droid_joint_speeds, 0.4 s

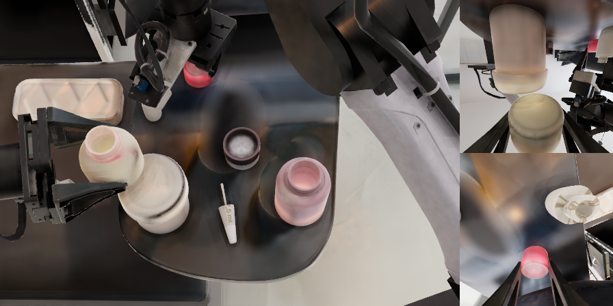R joints 21 145 111 -57 1 -110, 440 -63 635, -1 -1 -100, 75 66 -1, 39. L joints 2 132 70 -67 77 -51, 297 71 730, -12 -98 -18, 99 -12 -2, 64. Camera -5 9 1328, 40 -9 -91, -32 -95 -5

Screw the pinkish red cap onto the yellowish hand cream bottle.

[0.04, -0.23, 0.33, -0.52, 0.01, 0.00, 0.61, 0.00, 0.00, 0.00, 0.00, 0.00, 0.00, 0.74]
